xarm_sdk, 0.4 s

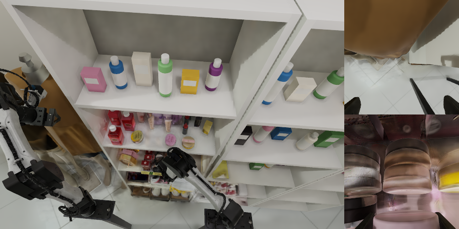R 343 -12 64, 61 7 -79, -3 -99 -11, 66. L 278 477 662, 47 -2 -88, -1 -100 2, 94. Camera -110 -46 1315, 57 2 -82, 7 -100 2
right.set_servo_cartesian([343.0, -12.0, 64.2, -172.2, -37.5, -6.2])
right.set_gripper_position(596)
left.set_servo_cartesian([277.9, 477.3, 662.0, 178.6, -28.2, 0.0])
left.set_gripper_position(850)

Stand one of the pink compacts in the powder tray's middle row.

right.set_servo_cartesian([345.5, -12.1, 65.3, -170.9, -37.5, -6.2])
right.set_gripper_position(573)
left.set_servo_cartesian([277.8, 477.1, 662.3, 178.6, -28.3, 0.0])
